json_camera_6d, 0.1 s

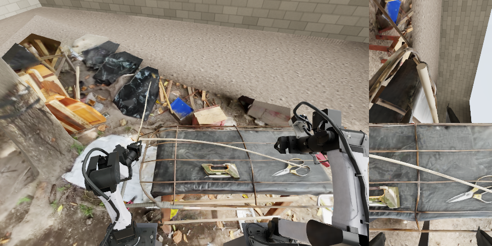R 427 98 658, -1 21 98, 100 1 0, 92. L -268 129 968, 27 -52 81, 8 -83 -56, 31. Camera 872, -1 -64 -76
{"right": {"position": [0.427, 0.098, 0.658], "rotation": [0.011, -0.978, 0.209, 1.000, 0.013, 0.004], "gripper": 0.092}, "left": {"position": [-0.268, 0.129, 0.968], "rotation": [-0.960, -0.213, 0.181, 0.078, -0.827, -0.557], "gripper": 0.031}}

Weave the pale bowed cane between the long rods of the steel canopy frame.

{"right": {"position": [0.427, 0.098, 0.658], "rotation": [0.011, -0.978, 0.209, 1.000, 0.013, 0.004], "gripper": 0.092}, "left": {"position": [-0.265, 0.122, 0.985], "rotation": [-0.944, -0.124, 0.304, -0.077, -0.817, -0.571], "gripper": 0.030}}
